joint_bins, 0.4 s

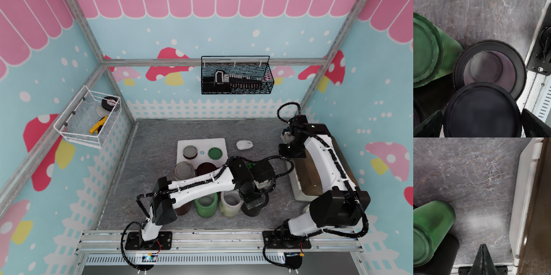R joints -2 88 90 -82 0 0, 298 -314 203, 16 -1 -99, -4 -100 1, 0. L joints -72 115 115 -70 -1 0, 147 -134 179, 11 -32 -94, -95 -32 0, 87. Camera -115 47 878, 63 0 -78, -1 -100 0

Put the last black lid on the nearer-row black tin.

128 128 128 128 128 128 0 126 138 143 127 128 128 220
